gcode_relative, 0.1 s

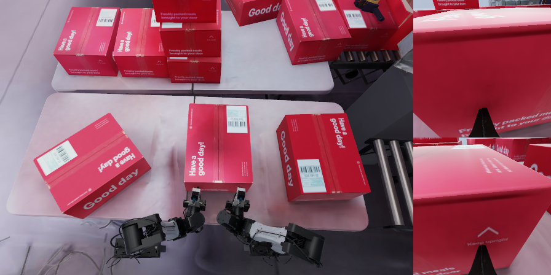R 240 -158 117, 96 -15 -25, -16 -99 -3, 0. L 249 30 101, 96 -18 -20, -19 -98 -2, 0. Camera -17 0 1248, 42 -1 -91, -1 -100 1

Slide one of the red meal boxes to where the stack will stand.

T1 G91 G1 X0.0 Y0.0 Z0.4
